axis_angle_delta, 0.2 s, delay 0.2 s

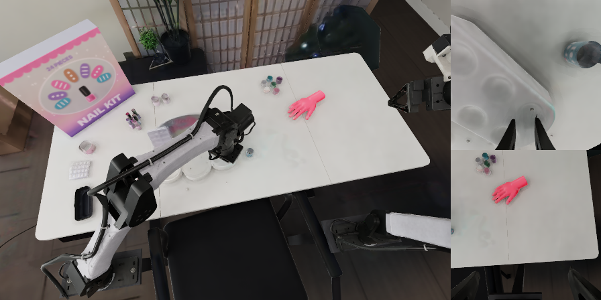R 269 -445 326, 49 0 -87, -2 -100 -1, 92. L 310 -5 53, 11 -8 -99, -64 -77 -1, 18. Camera 14 39 724, 43 -6 -90, -14 -99 0

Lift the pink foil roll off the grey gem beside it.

right position: 0.0 0.0 0.0
left position: -0.2 3.3 5.0; rotation: -0.63 0.55 -0.55 0.3; gripper: 5.8
